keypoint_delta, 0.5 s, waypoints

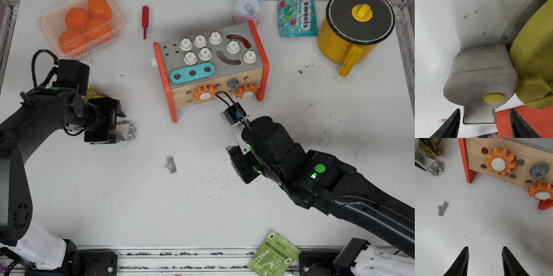R 71 727 236, -40 77 50, 79 1 62, 38. L -209 837 318, 40 91 13, 3 -15 99, 56. Camera 876, 1 94 33, 100 -1 0

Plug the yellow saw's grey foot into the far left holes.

R500500500500500500501500500 L499509499494505499493502490
